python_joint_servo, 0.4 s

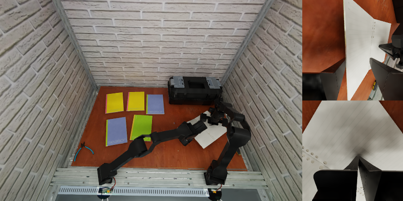R joints -14 115 78 -50 1 0, 360 -401 16, 4 -2 -100, -26 -97 1, 0. L joints -68 139 118 -33 -10 -99, 262 -248 63, 38 -47 -80, 44 -67 60, 48. Camera -122 52 890, 63 0 -78, 1 -100 1
right.servo_j([-0.252, 2.001, 1.356, -0.878, 0.015, 0.004])
right.gripper.move(0.000)
left.servo_j([-1.178, 2.430, 2.059, -0.569, -0.174, -1.722])
left.gripper.move(0.048)

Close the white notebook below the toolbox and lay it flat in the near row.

right.servo_j([-0.252, 2.022, 1.370, -0.897, 0.010, 0.002])
left.servo_j([-1.191, 2.377, 1.965, -0.446, -0.246, -1.722])
left.gripper.move(0.047)
